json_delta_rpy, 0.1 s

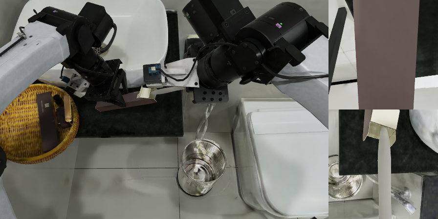R 303 -58 261, 34 30 -89, 93 6 37, 9. L 341 95 144, -7 -41 -91, 98 -20 2, 27. Camera 0 -2 701, 49 -1 -87, 0 -100 1

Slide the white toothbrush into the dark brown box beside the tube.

{"right": {"position": {"x": -0.2, "y": 0.2, "z": 0.6}, "rotation": {"roll": 0.1, "pitch": -0.1, "yaw": 0.0}, "grip": 0.03}, "left": {"grip": 0.26}}
